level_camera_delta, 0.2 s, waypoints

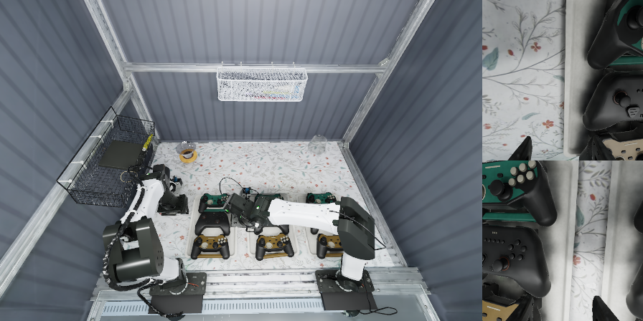R -8 769 329, -27 90 34, 96 28 4, 48. L -248 759 355, 17 98 5, 99 -17 2, 50. Camera 867, 0 77 64, 100 0 0

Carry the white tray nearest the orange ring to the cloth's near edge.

R498476498499503504501 L508485486495502495499
